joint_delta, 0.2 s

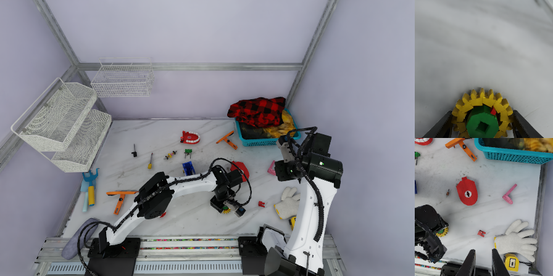R joints -24 62 82 -83 -17 -29, 215 -344 290, 49 9 -87, 17 -98 0, 18. L joints -65 139 113 -59 14 67, 166 -160 14, -19 -19 -96, -73 68 1, 64. Camera -105 -70 883, 62 -1 -79, -1 -100 1

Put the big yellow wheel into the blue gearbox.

R500500500500500500520 L502483515471500501459
